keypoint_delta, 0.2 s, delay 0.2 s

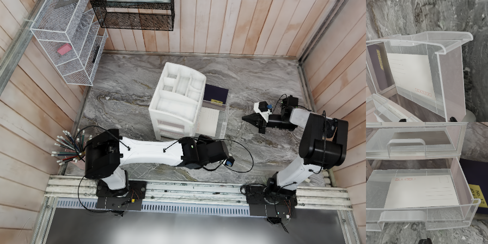R 265 833 455, -92 29 26, 27 1 96, 0. L 95 819 331, 29 75 60, -32 67 -67, 35. Camera 934, 0 88 47, 100 0 0

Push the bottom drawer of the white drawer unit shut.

R500500500500500500500500500 L484492472545476518554454500
